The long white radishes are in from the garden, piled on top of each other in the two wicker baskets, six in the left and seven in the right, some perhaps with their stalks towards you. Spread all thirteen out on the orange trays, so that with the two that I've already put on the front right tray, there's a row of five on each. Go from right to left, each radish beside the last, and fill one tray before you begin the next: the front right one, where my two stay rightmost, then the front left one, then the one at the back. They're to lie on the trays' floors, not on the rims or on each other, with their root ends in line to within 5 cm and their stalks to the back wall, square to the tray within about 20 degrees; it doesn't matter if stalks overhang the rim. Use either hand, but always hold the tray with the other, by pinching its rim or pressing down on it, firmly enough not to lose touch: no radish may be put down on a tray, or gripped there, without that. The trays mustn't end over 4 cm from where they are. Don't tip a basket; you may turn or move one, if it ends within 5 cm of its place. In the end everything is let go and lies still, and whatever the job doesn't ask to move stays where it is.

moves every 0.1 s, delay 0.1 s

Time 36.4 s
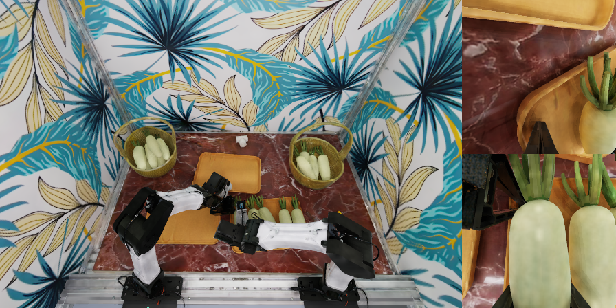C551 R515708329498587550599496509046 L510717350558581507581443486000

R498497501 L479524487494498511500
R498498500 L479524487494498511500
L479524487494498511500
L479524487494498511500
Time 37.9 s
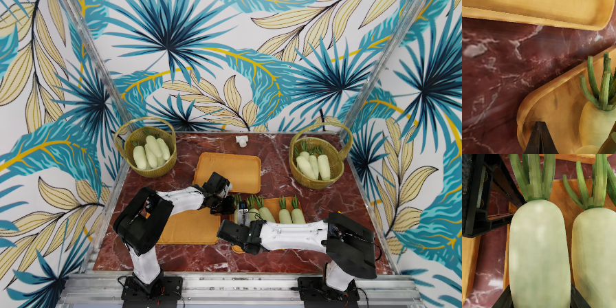C551 R515711331495586552600501509046 L510717350558581507581443486000

R507522495497500496514 L479524487494498511500
R506518496497500497509 L479524487494498511500
R507516496497500497507 L479524487494498511500
R508516495497500496500 L479524487494498511500
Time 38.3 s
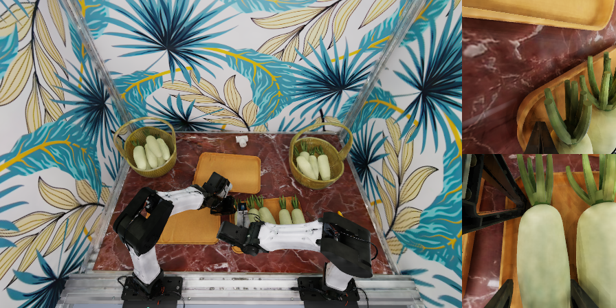C551 R515714331495586552600501509056 L510717350558581507581443486000

R509516495497500496500 L479524487494498511500
R509516495497500496500 L479524487494498511500
R508514495497500496500 L479524487494498511500
R508497494497500496500 L479524488494498511500
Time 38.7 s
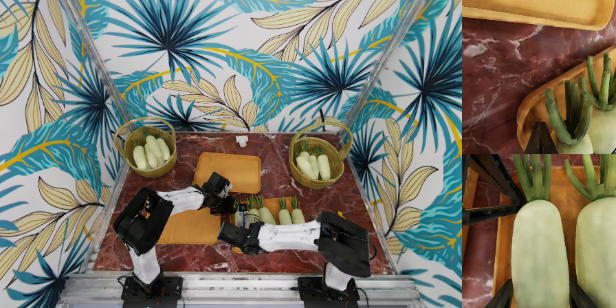C551 R516715330496586551600500509055 L510717350558581507581443486000

R508481493497501496500 L479524487494498511500
R508463491498500497500 L485517490495498508500
R505447491 L491511493497499506500
R503443496501497501500 L495503496497499504500
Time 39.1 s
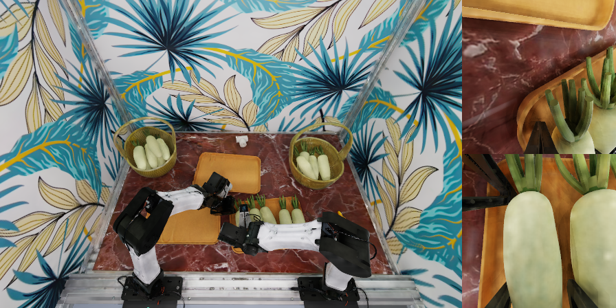C551 R519713329501588548599494509055 L510717350558581507581443486000

R504448498501493500500 L499495499498499502500
R517461506502487498500 L497484497497499503500
R526469515502481496500 L495472495497499504500
R541472526503477497507 L494457497499500503500
